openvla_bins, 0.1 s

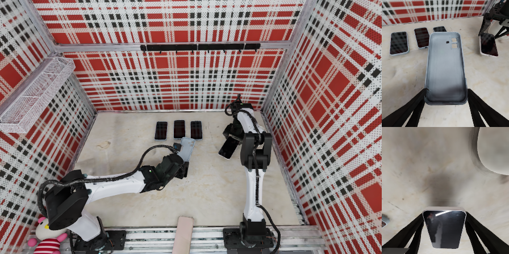R 240 76 1014, 1 64 77, 83 42 -36, 71. L -51 167 855, 32 -16 93, 94 20 -28, 74. Camera 881, 0 -64 -77

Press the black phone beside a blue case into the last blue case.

113 123 123 140 129 125 158 136 130 132 129 131 129 184
